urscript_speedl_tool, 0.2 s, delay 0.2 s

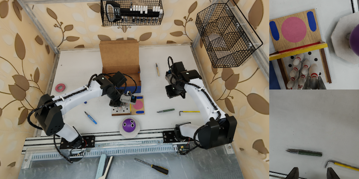R 212 745 374, -6 98 17, 95 0 30, 40. L -76 773 321, 33 94 -6, -20 0 -98, 11. Camera 889, -1 88 48, 100 1 0

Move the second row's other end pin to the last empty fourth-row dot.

speedl(in_tool([0.000, 0.000, 0.000, 0.00, 0.00, 0.00]), a=5) # right
rq_move(145) # right
speedl(in_tool([-0.064, 0.011, 0.013, 0.10, 0.02, -0.22]), a=5) # left
rq_move(243) # left
